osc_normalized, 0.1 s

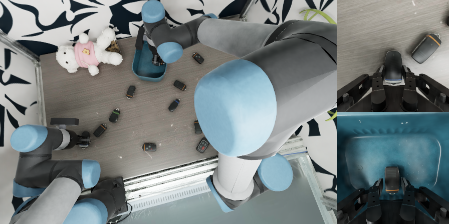R 578 -49 30, 0 0 -100, 92 -38 0, 40. L 268 375 20, -1 0 -100, -25 -97 1, 37. Camera 160 3 744, 20 -5 -98, -24 -97 0

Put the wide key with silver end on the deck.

[0.000, 0.002, 0.000, 0.000, 0.000, 0.000, 0.06, 0.004, -0.001, 0.015, -0.001, -0.004, 0.000, 0.99]
